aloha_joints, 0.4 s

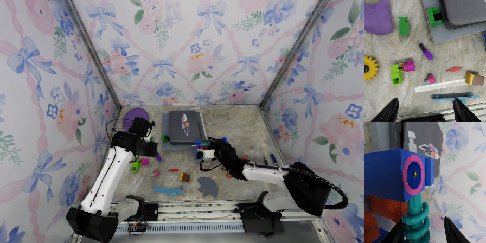R joints 43 82 30 28 20 -75, 325 -80 143, 86 34 -39, 41 3 91, 52. L joints -15 67 73 -75 -2 -4, 238 249 233, 36 -6 -93, -18 -98 0, 70. Camera -116 85 900, 62 -1 -78, -1 -100 0
[-0.257, 1.170, 1.278, -1.306, -0.027, -0.069, 0.76, 0.756, 1.423, 0.525, 0.483, 0.350, -1.310, 0.56]

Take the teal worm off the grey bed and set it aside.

[-0.257, 1.170, 1.278, -1.306, -0.027, -0.069, 0.76, 0.660, 1.475, 0.907, -0.335, 0.090, -1.149, 0.56]
